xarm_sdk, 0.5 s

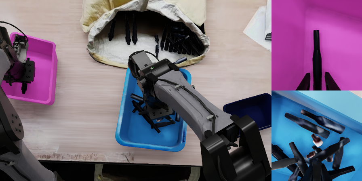R 307 1 48, 4 -11 -99, -91 -41 1, 14. L 354 463 27, 20 18 -96, 18 -97 -14, 28. Camera 54 29 812, 37 6 -93, 16 -99 0
right.set_servo_cartesian([307.1, 1.3, 48.0, 179.7, -6.5, -65.6])
right.set_gripper_position(126)
left.set_servo_cartesian([354.2, 463.0, 27.3, -171.8, -13.2, 8.9])
left.set_gripper_position(261)

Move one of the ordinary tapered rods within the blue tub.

right.set_servo_cartesian([305.3, -0.6, 82.3, 179.7, -6.7, -65.6])
right.set_gripper_position(0)
left.set_servo_cartesian([353.9, 462.8, 57.9, -171.8, -13.2, 8.9])
left.set_gripper_position(273)
